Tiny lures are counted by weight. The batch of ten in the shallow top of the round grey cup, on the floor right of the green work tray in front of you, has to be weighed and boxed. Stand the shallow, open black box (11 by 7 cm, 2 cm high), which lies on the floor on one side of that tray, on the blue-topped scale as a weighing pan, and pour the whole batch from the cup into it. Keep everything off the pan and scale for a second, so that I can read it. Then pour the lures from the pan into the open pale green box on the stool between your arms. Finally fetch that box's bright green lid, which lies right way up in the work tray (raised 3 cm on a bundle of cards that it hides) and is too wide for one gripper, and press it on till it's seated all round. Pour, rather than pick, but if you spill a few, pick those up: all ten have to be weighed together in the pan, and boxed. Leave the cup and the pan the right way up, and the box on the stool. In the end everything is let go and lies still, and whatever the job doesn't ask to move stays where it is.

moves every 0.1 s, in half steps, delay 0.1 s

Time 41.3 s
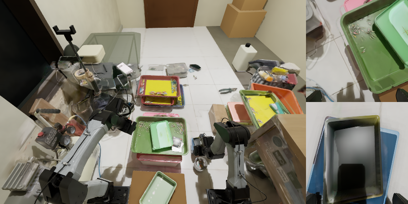C549 R585753348498589545600499505092 L462664347519590538589500455091

R500388474500514500500
R499422460490526501500
R497462460482538501500
R497478466480544502500
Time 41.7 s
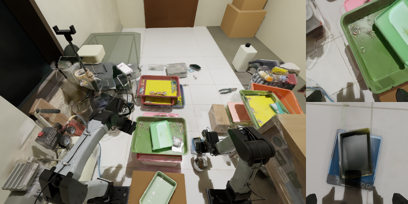C549 R585737343500591541600500500092 L462664347519590538589500455091

R500484480484550501500
R500476494488552501500
R498474496490552503500
R496476496490552505500
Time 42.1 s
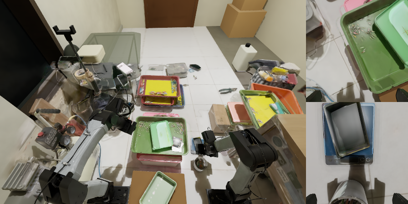C549 R584736335506597522598499480092 L462664347519590538589500455091

R496478496488552507500
R494480494489552509500
R489482493489550511500
R485486487487550513500
